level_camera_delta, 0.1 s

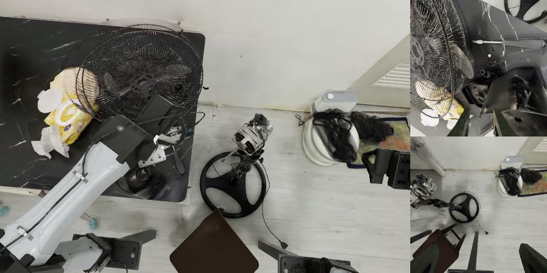R 383 508 109, 1 88 47, 100 2 -6, 92. L -150 642 185, -14 95 30, 30 32 -90, 29. Camera 820, 0 95 30, 100 0 0

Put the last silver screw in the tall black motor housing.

R500500500 L513518516499521518501
